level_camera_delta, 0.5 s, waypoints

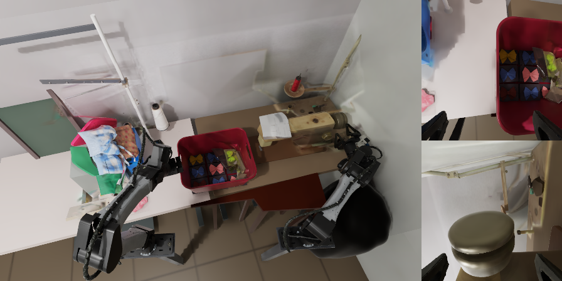R 669 1036 676, -11 -5 99, -11 99 3, 93. L -201 893 416, 5 84 54, 97 -17 18, 92. Camera 1184, -2 86 52, 100 3 0

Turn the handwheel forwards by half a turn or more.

R506456434479498488501 L500499501500501499501
